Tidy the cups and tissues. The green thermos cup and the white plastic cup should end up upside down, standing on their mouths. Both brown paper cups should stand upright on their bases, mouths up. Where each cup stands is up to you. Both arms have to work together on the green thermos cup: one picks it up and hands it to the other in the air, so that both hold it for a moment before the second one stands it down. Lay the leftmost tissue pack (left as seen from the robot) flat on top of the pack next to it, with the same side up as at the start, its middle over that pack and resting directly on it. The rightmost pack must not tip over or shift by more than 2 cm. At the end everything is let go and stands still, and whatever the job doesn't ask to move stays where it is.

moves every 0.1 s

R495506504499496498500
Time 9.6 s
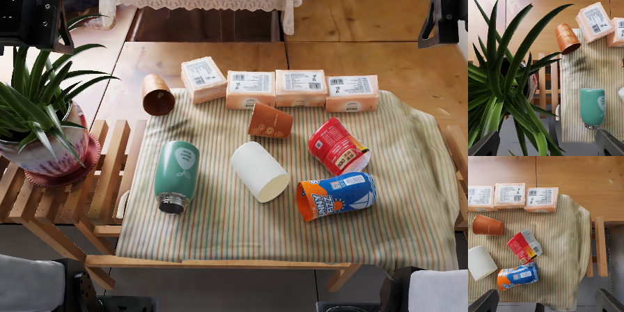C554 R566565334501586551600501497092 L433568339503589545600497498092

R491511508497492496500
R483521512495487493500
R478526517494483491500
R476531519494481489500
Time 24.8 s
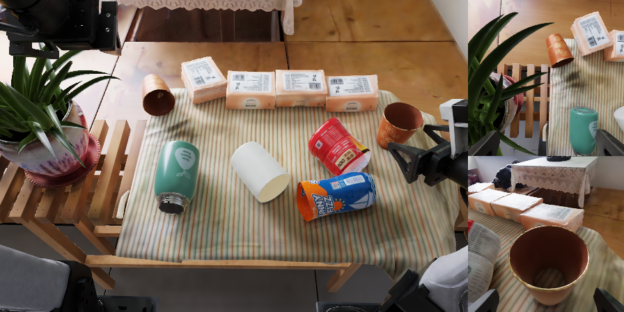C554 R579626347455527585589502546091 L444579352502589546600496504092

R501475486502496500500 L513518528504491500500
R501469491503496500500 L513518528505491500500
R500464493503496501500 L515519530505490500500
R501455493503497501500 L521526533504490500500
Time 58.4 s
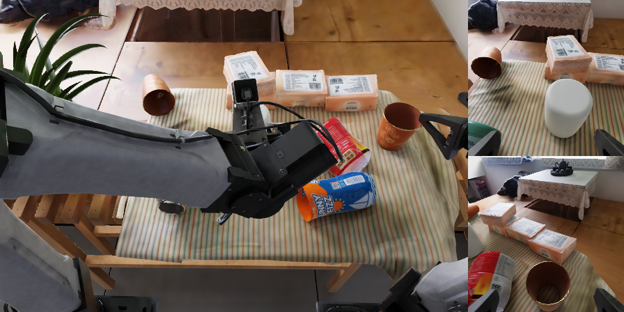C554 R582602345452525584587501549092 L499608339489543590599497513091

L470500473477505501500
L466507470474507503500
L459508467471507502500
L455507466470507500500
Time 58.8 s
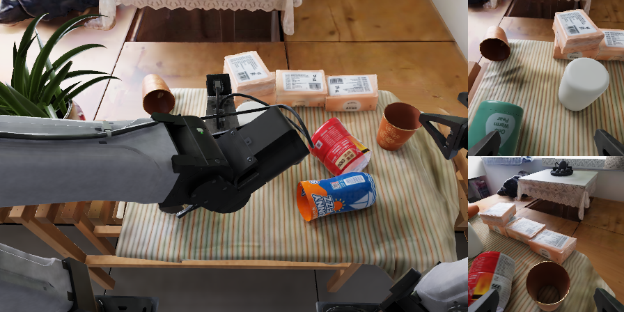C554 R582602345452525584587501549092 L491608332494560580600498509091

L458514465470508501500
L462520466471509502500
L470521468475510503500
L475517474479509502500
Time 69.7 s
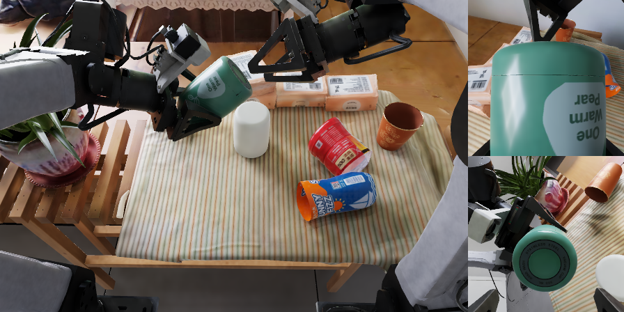C554 R504585345410543496532573561092 L489599343584548525530496405078

R484505499501500498500
R477509499502501498500
R477513500503502497500
R487510502504503497500
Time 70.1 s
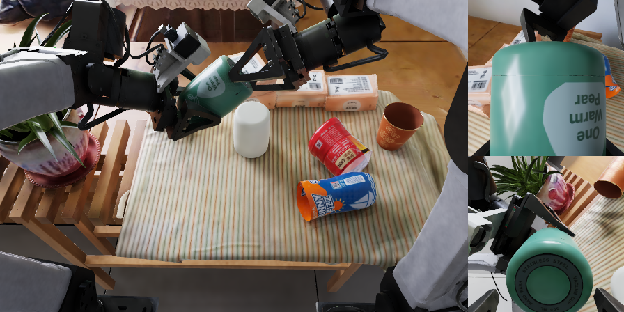C554 R497589342410543491530575559092 L489599343584548525530496405078

R490505505506503497500
R492504506507504497500
R493504503506503497500
R493505502505503497500
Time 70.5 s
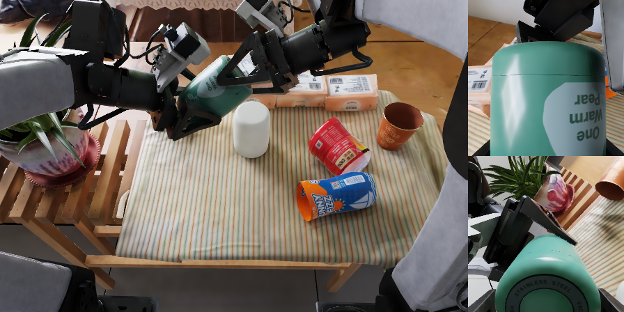C554 R493590343410543492531575559092 L489599343584548525530496405078

R495503503506503497500
R495504503506503497500
R498503502506503497500
R498502503506503497500
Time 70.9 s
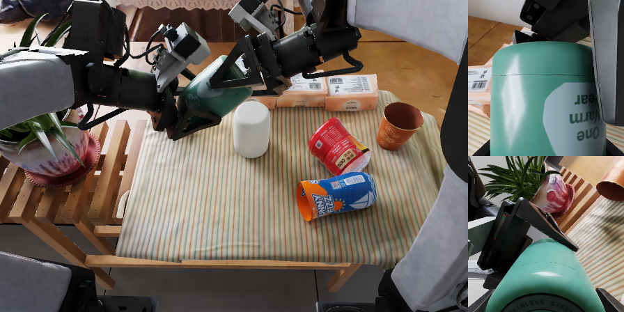C554 R490592343410544492532575559092 L489599343584548525530496405078

R498502503506503497500
R497502503506502498500
R497502502506502498500
R500501502506502498500
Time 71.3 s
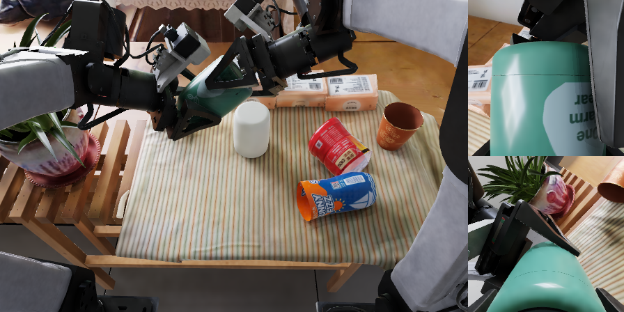C554 R489592343410544492531574559092 L489599343584548525531496405078

R502502502505503497500
R503501502505503497495
R503501502505503497495
R503501502506502497490
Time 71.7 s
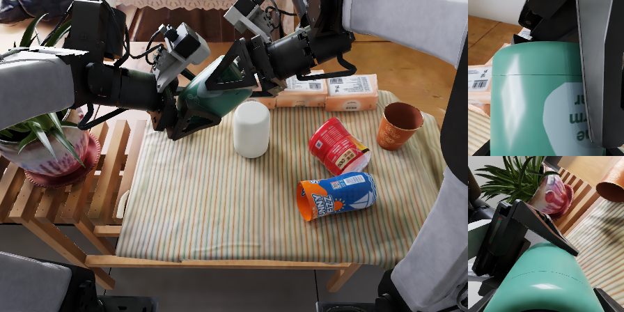C554 R489593343411545494533574559086 L489599343584548525531496405078

R502499502505502498490
R501498502504501499490
R501499501502501500490
R501500501502500500490
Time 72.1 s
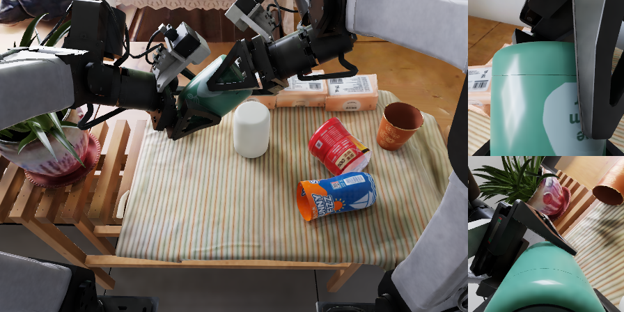C554 R489592344411546496534572561079 L489599343584548525531497405078

R501501501501500499495
R501501501501500499495
R501501501501500499495
R501501501501500499505
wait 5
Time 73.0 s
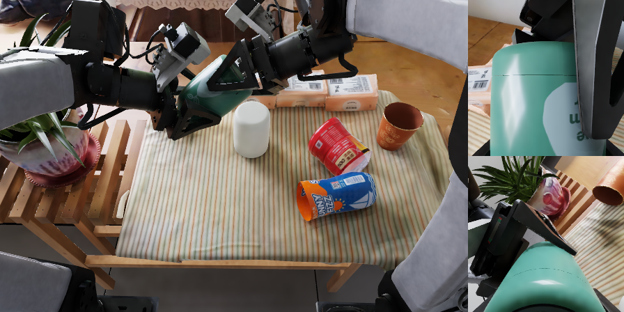C554 R489592344411546496534572561078 L489599343584548525531497405078

L500501499500500500514
L500501499500500500514
L500501499500500500510
R498495497498499504500
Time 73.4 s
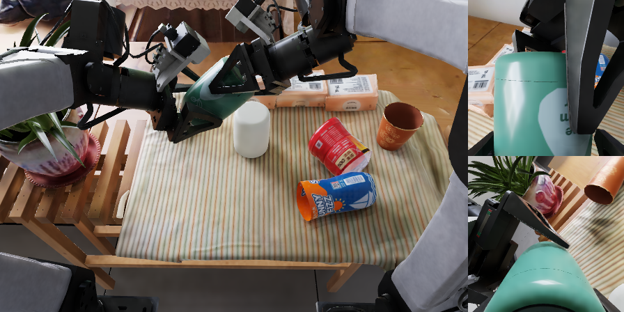C554 R490594345413550499538568563078 L489599343584548525531496405091

R497493497498499505500
R497493497497499505500 L500502500
R496493496497499505500 L496496498
R496494497498499504500 L492490496
R497495497498499503500 L488481492
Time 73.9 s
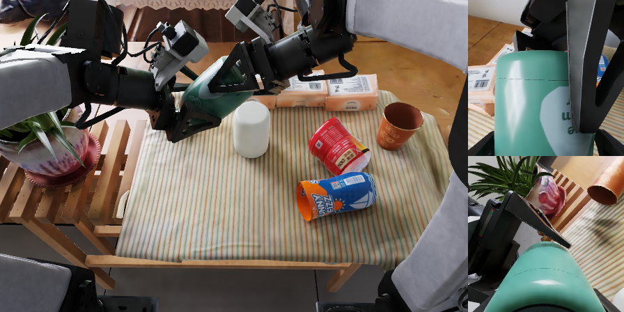C554 R490593344412548497536569562078 L488597343584548526532496405091

R499497499 L484475490
R499498499 L482471486
L481472484498503500500
R503504499501501496500 L481472483497503500500
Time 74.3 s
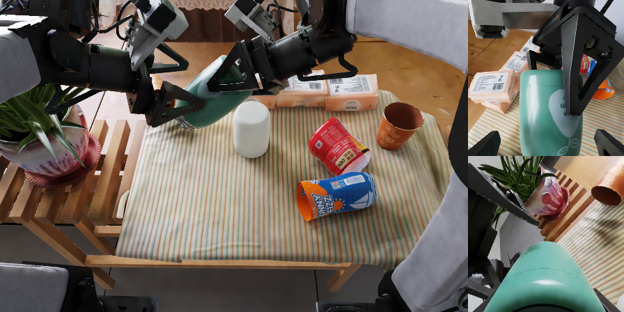C554 R489593344411546497535571562078 L482586342583547529533500406091

R506509498502501492500 L481471482496503500500
R508514494503502485500 L483469482495504500500
R510519491505502479500 L484466482495504500500
R509517491505502482500 L490479484495504500500
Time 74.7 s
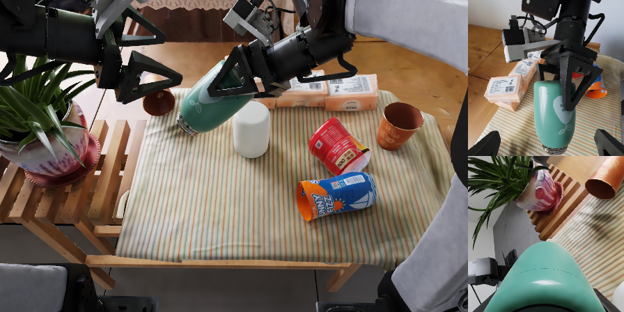C554 R490595342416553498541567562078 L476572340583547531533504406091

R510518490506502480500 L492483488493504499500
R513521489506503478500 L492483492491503499500
R512521491505503479500 L492482496492503499500
R513521489506503476500 L495491495493503499500
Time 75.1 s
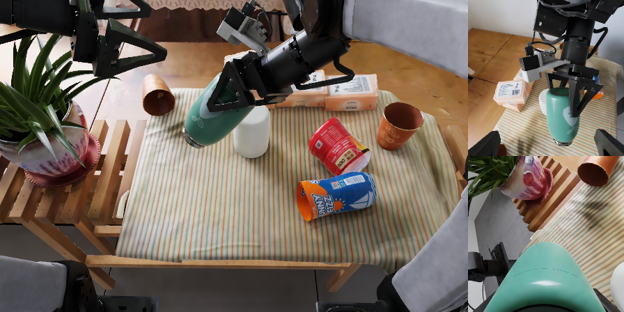C554 R491598339424565501550558565078 L473562340583547531532505405091

R515522489507504474500 L499505493492503498500
R516524487507505470500 L500512493491502498500
R518525486507506469500 L500511497492501498500
R519525488508507468500 L499510498493501498500
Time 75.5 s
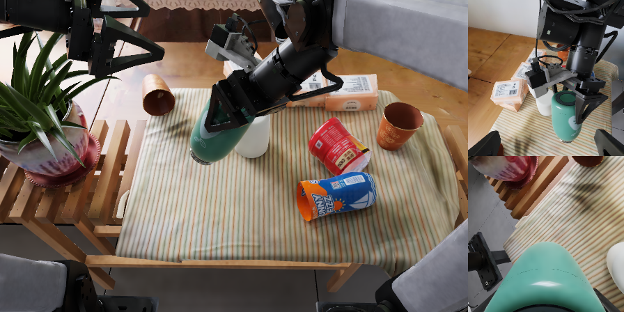C554 R491602333439579504560543568079 L473562338583548529531502405091

R522525489508508467500 L499510499494501498500
R522524491509508467500 L500509499495501498500
R522522492509508467500 L500506499496501499500
R520522494509508471500 L501504498
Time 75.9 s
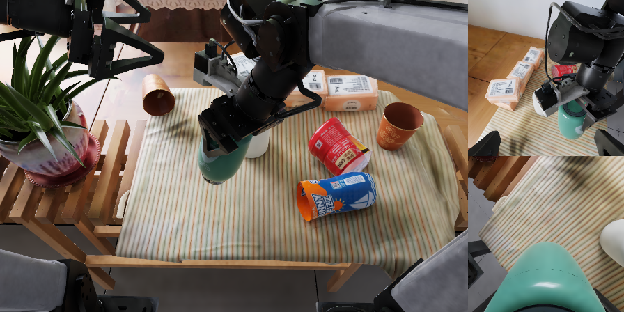C554 R492608327459591509569524569079 L473564338584548526530498405091

R519522496509508474500 L500504499
R519520499508508478500 L500502500
R518518503508507482500
R518517506507506486500
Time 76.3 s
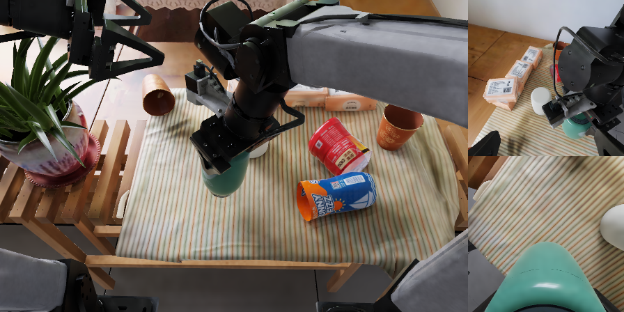C554 R493612323471595512573513568079 L473564338584548525530497405091

R517517507507505487500
R514515509507504489500
R510513511508503491500
R509513511508503491500
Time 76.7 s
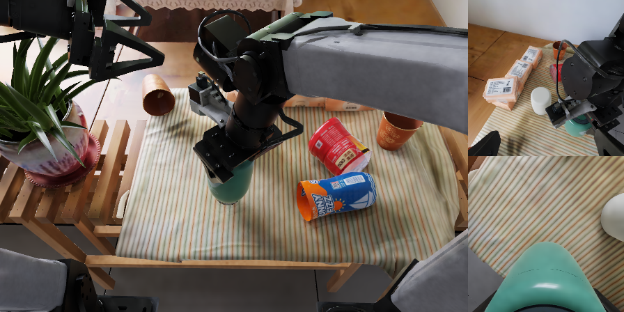C554 R494616321475596512574511566079 L473564338584548525530497405091

R509513511508503491500
R509510512508503491500
R509508513508503492500
R510507513507503492500
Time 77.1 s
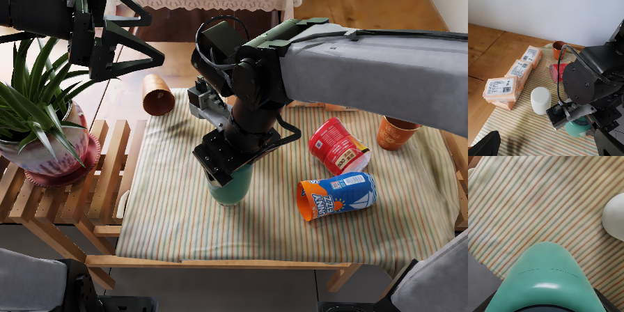C554 R494617321476596513574510566079 L473564338584548525530497405091

R510507513507503492500
R511507512507503492500
R511507512507503492500
R510506511506502492500
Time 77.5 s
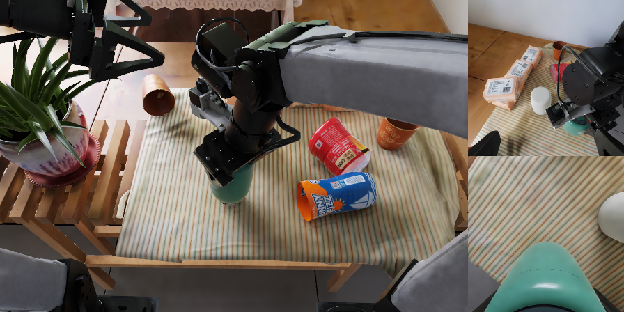C554 R495617322478596515575507566079 L473564338584548525530497405091

R508504509505502494500
R506504508504501495500
R505503506502501496500
R503503503501500497500
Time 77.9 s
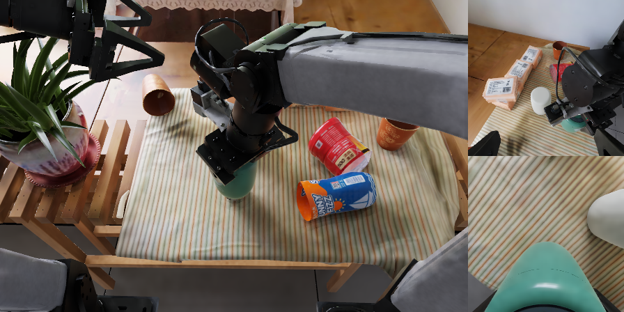C554 R496618324482597519576501565079 L473564338584548525530497405091

R502502501
hold
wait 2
R500503500
R500507500
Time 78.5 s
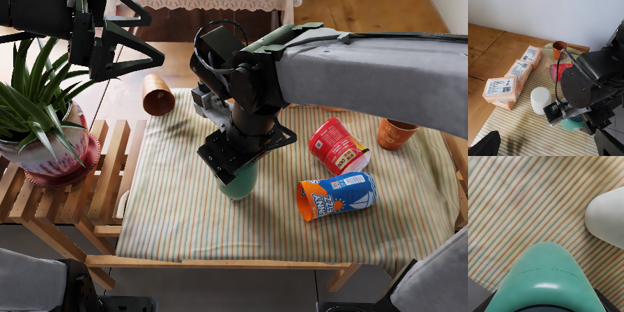C554 R497619325483597519576500565079 L473564338584548525530497405091

R500507500
R500506500
R500503501500500500514
R500502501500500500514
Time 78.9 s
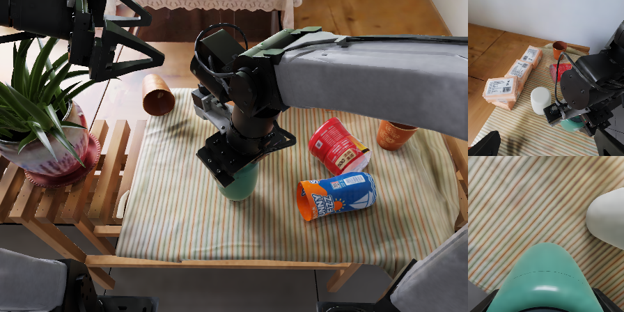C554 R497620325483597520576500565087 L473564338584548525530497405091

R500502500500500500510
R502503498
R502503498
R503503497
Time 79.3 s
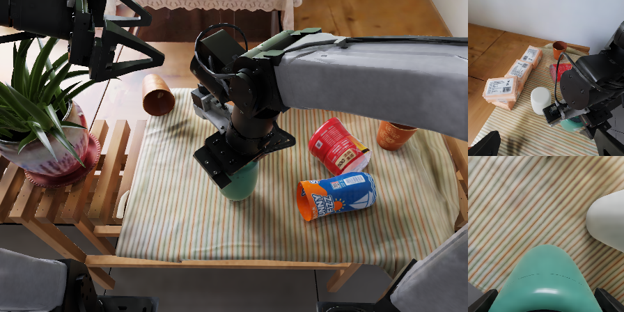C554 R496620325483596520576500565091 L473564338584548525530497405091

R502501498
R502501498
R504493496
R506485493
R509473489
R511461487
R511447489
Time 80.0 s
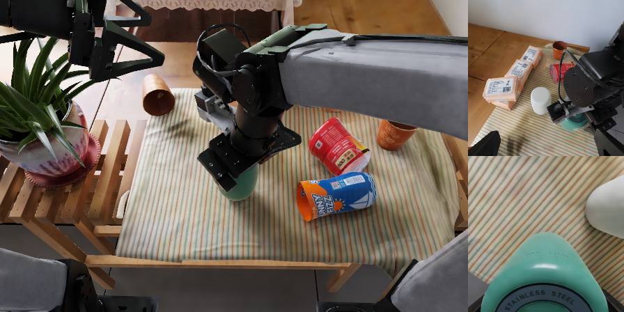C554 R499617322485597517576500565091 L473564338584548525530497405091

R509438491502501503500
R515440497502503503500 L497503506501496501500
R522446500501506502500 L495505513501491501500
R521462498500505501500 L495504512501491501500
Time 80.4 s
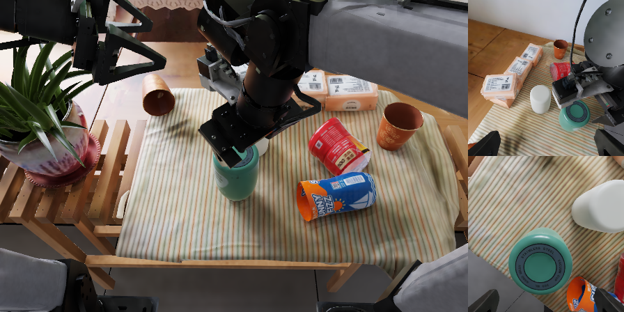C554 R501602324483596521578500563091 L473567339584549526533493406091

R526467504501507502500 L493504514503488503500
R530468509502508503500 L492504515506485504500
R530466513503509504500 L492505515506484504500
R529462516504509505500 L492507518507482504500
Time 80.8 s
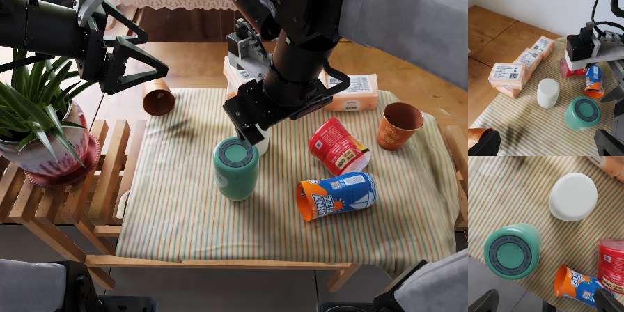C554 R510597328486596523584500554091 L470573342579551535545492411091

R528462517505509506500 L491506522507481505500
R527464517504509506500 L492507522507481505500
R517472508503505505500 L492508524508478505500
R506479499502501505500 L490510526509475506500
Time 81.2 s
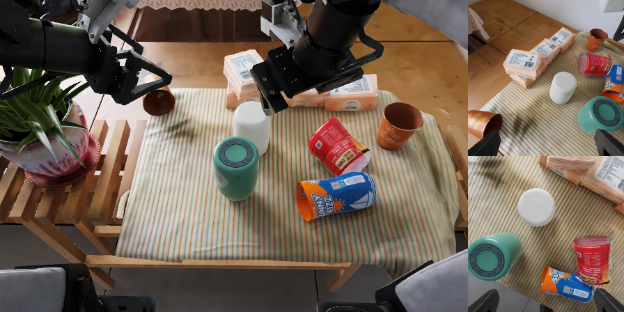C554 R519591335487595528589499545091 L468581346569555547560492420091

R499486494500498504500 L489512528510472506500
R497486494500498504500 L487509532511470506500
R497486494501498504500 L486508534512469506500
R496486495501499505500 L484505535512468506500
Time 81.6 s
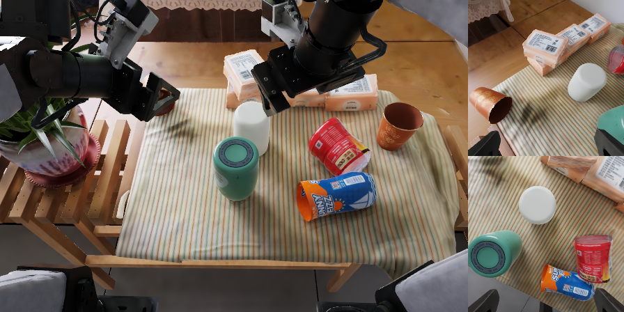C554 R519590334486595527589500546091 L467594350552561560577496437091

R497487496501499504500 L484504535513467505500
R498489497501499503500 L483502534514467505500
R500493498 L483503534514466505500
R501497499 L483504534514466505500
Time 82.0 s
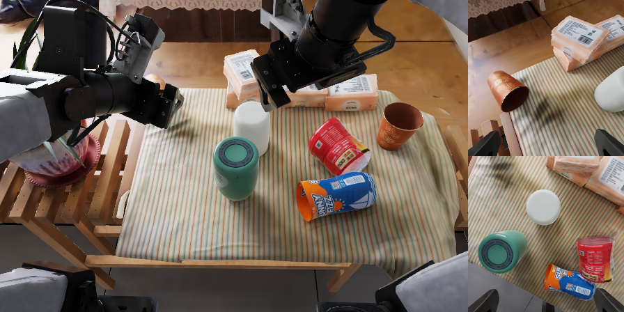C554 R518587333483594528588502547091 L465603355531563571591504458091

L483506534513466504500
L483507532513465504500
L483505531514465504500
L484505529514465504500
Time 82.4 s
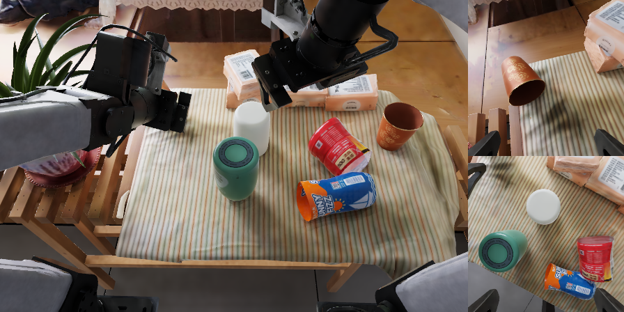C554 R518587333482594528588502547091 L462614361506565576598511482091

L483503527515466503500
L484500525515469503500
L486494523515473502500
L492488522515477501500
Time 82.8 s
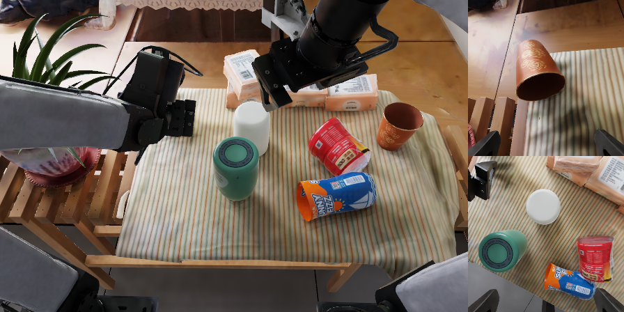C554 R518587333482594528588502547091 L458624364484564575598518505091

L497482523515480500500
L501477524516483499500
L503476524515485499500
L502478522514487500500
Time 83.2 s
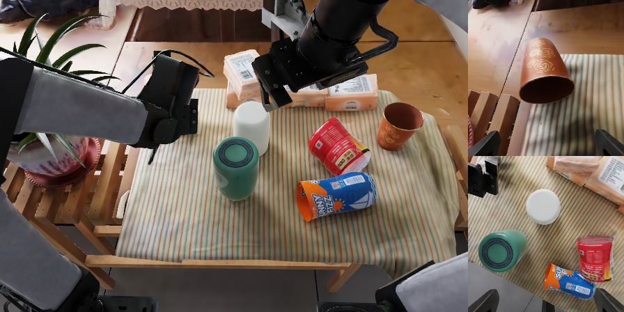C554 R518587333482594528588502547091 L458626367474562574597520517091

L503480520513488500500
L503481519512488500500
L503480517512490500500
L503479515511492500500
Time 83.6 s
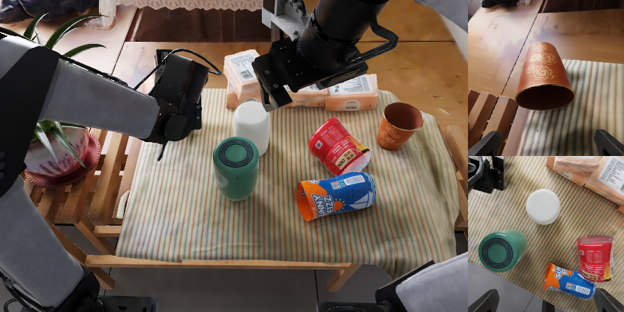C554 R518587333482594528588502547092 L458627369469560574595519524091

L501479512510493501500
L502479511510494501500
L503480511509495501500
L503481511509496501500
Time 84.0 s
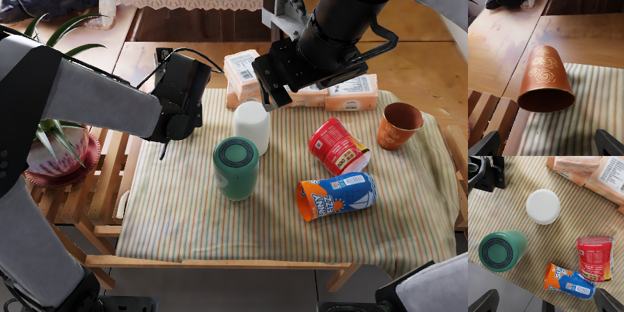C554 R518587333482594528588502547092 L459625370468558575595519527091

L501483510508496501500
L499488507506497501500
L499492504504498500500
L500496502
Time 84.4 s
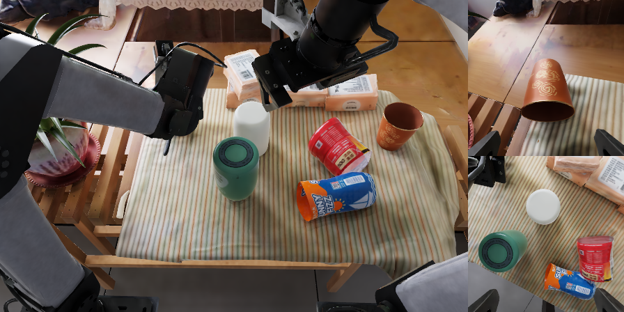C554 R518587333482594528588502547092 L458622372465553577593518530091

L501498501
L502499501
hold
hold
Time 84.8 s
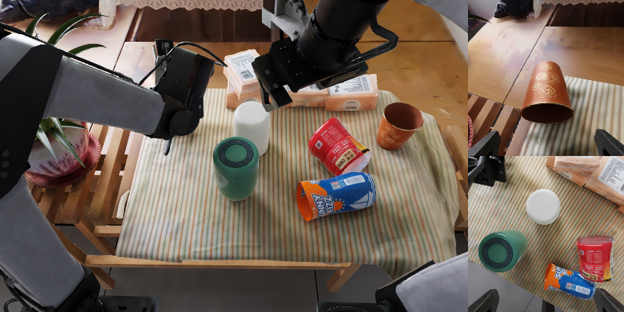C554 R518587333482594528588502547092 L459622372465553577593518531091

hold
L497505505
L494509511
L491514516
L490515519
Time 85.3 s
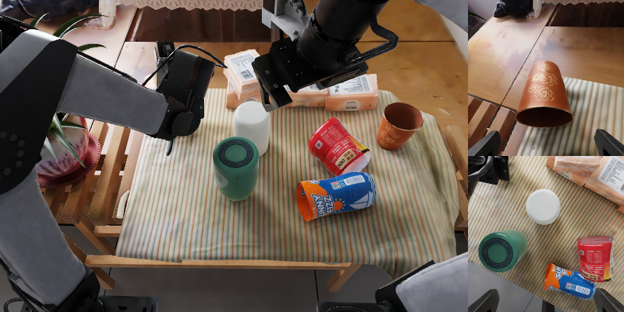C554 R518587333482594528588502547092 L458625375464552577593517532091

L489514520
L491513521499504500500
L493513521499504500500
L493514521499505500500
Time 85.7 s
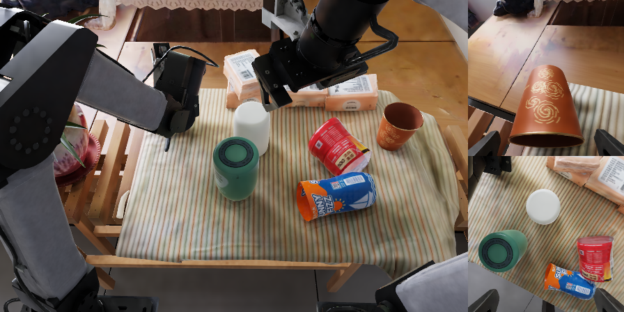C554 R518587333482594528588502547092 L455629380464553577593518532091

L493513520500504500500
L493513519499504500500
L494511517499504500500
L494510516499504499500
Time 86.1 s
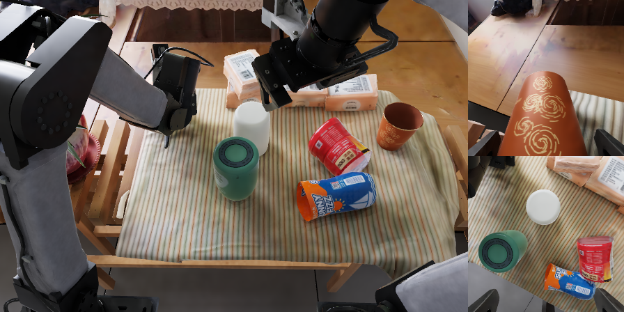C554 R518587333482594528588502547092 L453633385464552577593517531091

L495508513499503499500
L495508511499503500500
L496507509499503500500
L496507507499503500500
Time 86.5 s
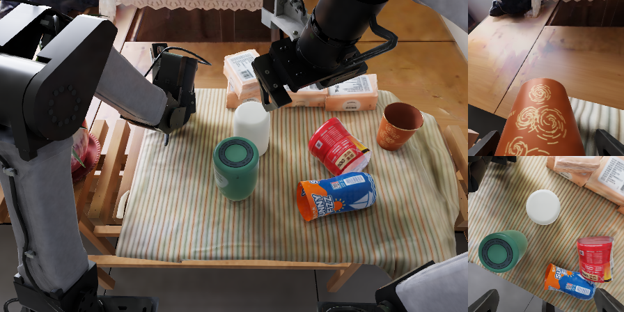C554 R518587333482594528588502547092 L452635388465552578593517531091

L496505505499503500495
L497504504499503500495
L497503503498503500494
L497504502498503500494
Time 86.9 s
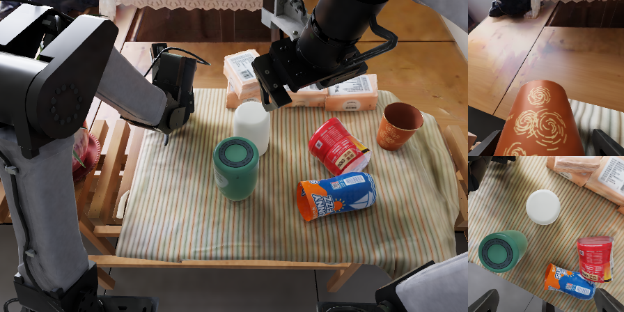C554 R518587333482594528588502547092 L452635389465552578594516531084

L497504502498503500494
L497504501498502501494
L499503500498502501494
L501502500499501500494
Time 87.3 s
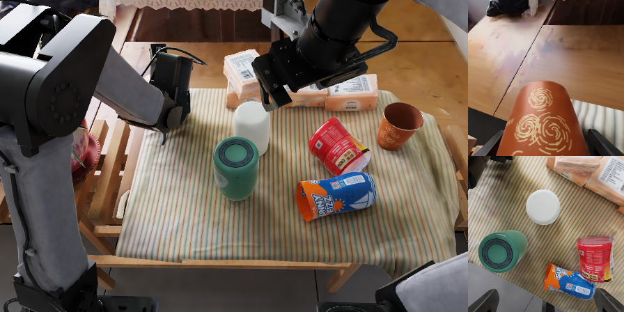C554 R518587334482594528588502547092 L451636389466553578594517529076

L500501500500500500494
L499500500500500500494
L499500500500500500494
L499500500500500500494
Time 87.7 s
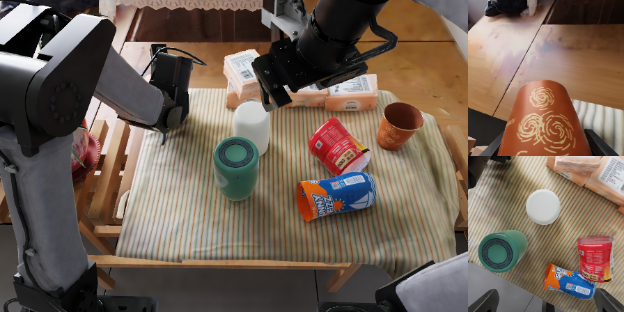C554 R518587333482594528588502547092 L452636389467553578594517528069

L500500500500499500494
L500500499500499500495
L500500499500499500495
L500490499500499500507
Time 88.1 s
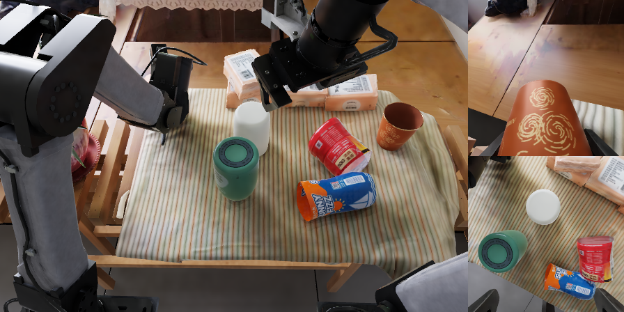C554 R518587333482594528588502547092 L451636389467553578594517528069

L500481498
L503475495497500498500
L505469492495500496500
L511470492492500491500
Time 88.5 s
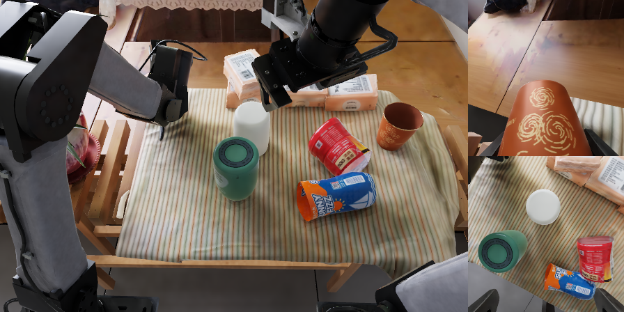C554 R518587333482594528588502547092 L452633389467557576595518527069

L516476492489500488500
L519487489484500485500
L519495484480501483500
L518497479477500482500
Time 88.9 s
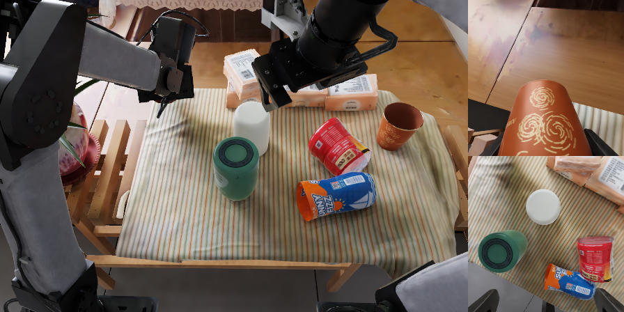C554 R518587333482594528588502547092 L457629389476569568597509524069

L518496476476498482500
L515496472475496482500
L514498467474495482500
L513503462472493483500
